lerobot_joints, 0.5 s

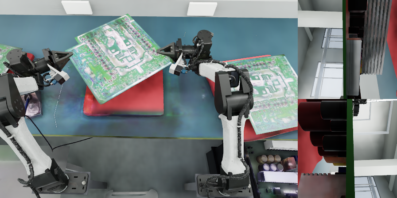R joints 9 142 98 42 -81 -89, 514 -61 165, -1 100 0, 4 0 100, 3. L joints 20 126 69 56 82 89, 488 313 171, 48 -88 0, -3 -2 -100, 4. Camera -17 -26 820, 43 1 -90, 2 -100 0
{"right_j1.pos": 8.9, "right_j2.pos": 142.4, "right_j3.pos": 98.5, "right_j4.pos": 42.4, "right_j5.pos": -81.3, "right_j6.pos": -89.0, "right_grip.pos": 3, "left_j1.pos": 20.3, "left_j2.pos": 126.3, "left_j3.pos": 69.3, "left_j4.pos": 56.3, "left_j5.pos": 81.5, "left_j6.pos": 88.8, "left_grip.pos": 4}

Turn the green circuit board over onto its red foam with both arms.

{"right_j1.pos": 9.0, "right_j2.pos": 142.1, "right_j3.pos": 98.3, "right_j4.pos": 41.5, "right_j5.pos": -80.6, "right_j6.pos": -90.3, "right_grip.pos": 0, "left_j1.pos": 20.3, "left_j2.pos": 126.5, "left_j3.pos": 69.6, "left_j4.pos": 55.2, "left_j5.pos": 86.3, "left_j6.pos": 90.5, "left_grip.pos": 0}
